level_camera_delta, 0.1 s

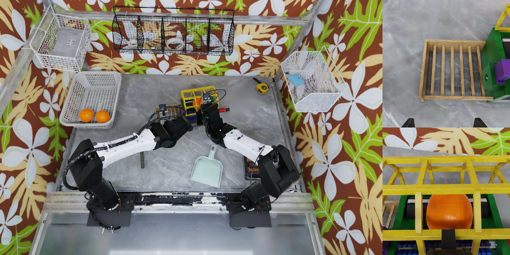R 75 807 557, -17 47 87, 98 1 19, 23. L -97 811 477, -16 62 77, 98 0 20, 48. Camera 981, 2 87 49, 100 -2 0

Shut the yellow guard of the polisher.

R502526482489499497497 L500500500500500500499
